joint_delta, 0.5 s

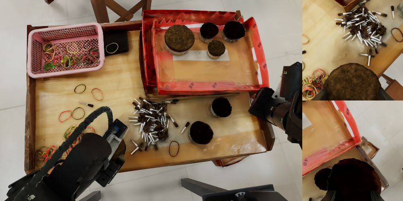R joints -8 66 45 -44 13 23, 258 -343 128, 39 -27 -88, -56 -83 1, 41. L joints -47 66 35 -27 -1 -2, 195 68 91, 37 -37 -85, -70 -71 0, 61. Camera 151 4 655, 27 -9 -96, -13 -99 6

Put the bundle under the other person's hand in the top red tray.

R504487533461503508459 L500484526478502499460
